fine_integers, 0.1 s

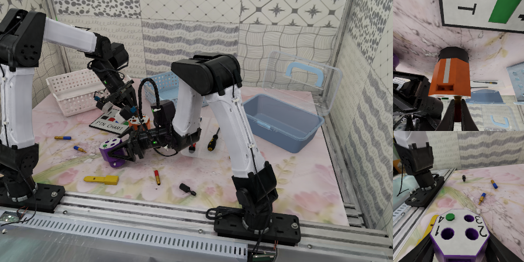R 176 116 61, -23 94 -23, 97 20 -16, 64. L 324 100 99, -12 -56 -82, 99 -17 -3, 10. Camera -486 -237 638, 80 13 -59, 16 -99 0
17602,11587,6065,-12814,-13785,-8168,6397,32410,9997,9875,20499,17496,-6636,999

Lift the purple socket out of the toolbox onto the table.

17251,14766,8844,-10087,-13559,-9324,5022,32392,10007,9853,20502,17503,-6639,0
